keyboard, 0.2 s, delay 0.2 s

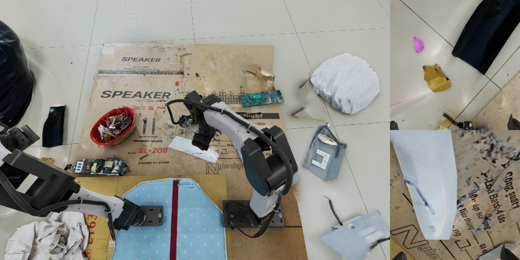R 40 747 283, 4 100 -2, 43 0 90, 78. L -614 658 227, -29 91 29, 70 0 71, 92. Camera 834, -1 92 40, 100 1 0

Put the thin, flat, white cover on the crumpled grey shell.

R> a2 f1 L> x1
